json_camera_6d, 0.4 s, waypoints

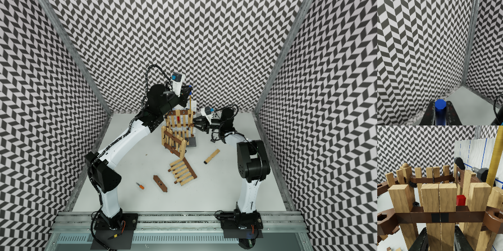R 24 -17 837, -99 -7 7, 10 -77 63, 25. L 3 -173 708, 66 -59 47, 76 50 -42, 11. Camera 887, -1 -63 -77
{"right": {"position": [0.024, -0.017, 0.837], "rotation": [-0.012, -0.631, -0.775, 0.102, -0.772, 0.627], "gripper": 0.025}, "left": {"position": [0.003, -0.173, 0.708], "rotation": [-0.014, -0.632, -0.775, 0.755, 0.501, -0.423], "gripper": 0.011}}

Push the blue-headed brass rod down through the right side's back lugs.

{"right": {"position": [0.013, -0.015, 0.840], "rotation": [-0.008, -0.632, -0.775, 0.105, -0.771, 0.628], "gripper": 0.000}, "left": {"position": [0.001, -0.174, 0.712], "rotation": [-0.009, -0.636, -0.771, 0.753, 0.504, -0.424], "gripper": 0.000}}
